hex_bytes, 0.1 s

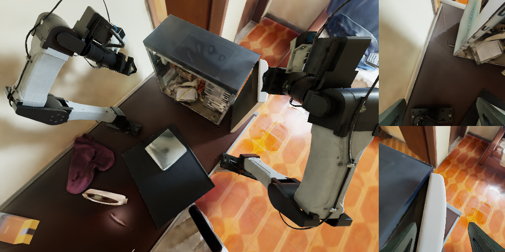R 271 363 289, 9 65 76, 99 -2 -11, 68. L -280 455 422, 15 89 42, 93 1 -36, 92. Camera 767, -2 95 33, 100 2 0

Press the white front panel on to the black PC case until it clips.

8017DE7F980E8137F541F800800800800800800000
